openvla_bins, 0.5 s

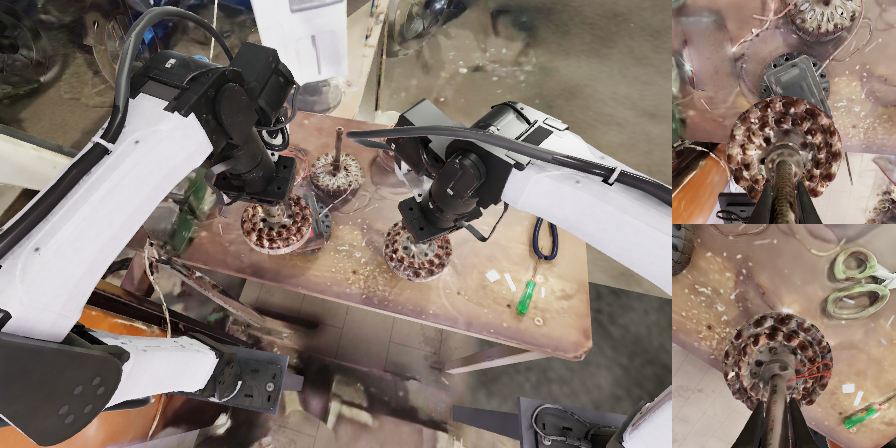R 144 8 543, 0 32 95, 92 -38 13, 16. L -104 -41 526, 7 29 95, 98 17 -12, 15. Camera 647, -6 -45 -89

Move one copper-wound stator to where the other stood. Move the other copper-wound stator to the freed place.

90 132 126 130 123 124 0 128 135 138 117 123 129 0
